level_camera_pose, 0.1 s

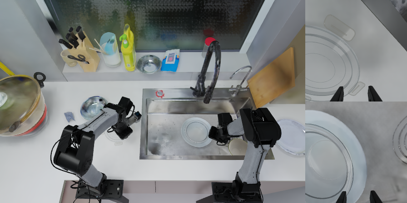R 341 1064 411, -8 96 28, 91 18 -36, 32. L -162 907 362, 1 100 0, 67 -1 -75, 34. Camera 1167, -1 85 52, 100 2 0
R585766353492596528591518464032 L459727340501600500567499425034

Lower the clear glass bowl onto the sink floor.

R582767355487594533590525464032
